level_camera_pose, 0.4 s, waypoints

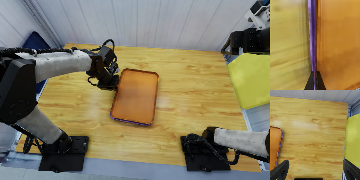R 355 316 314, -2 89 45, 100 1 2, 94. L -99 581 296, 34 94 -7, 92 -35 -17, 4. Camera 615, 0 89 45, 100 0 0
R589579328498589545600501502094 L475645324534594493592465483004

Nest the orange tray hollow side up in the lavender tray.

L474645323535593492592464483000
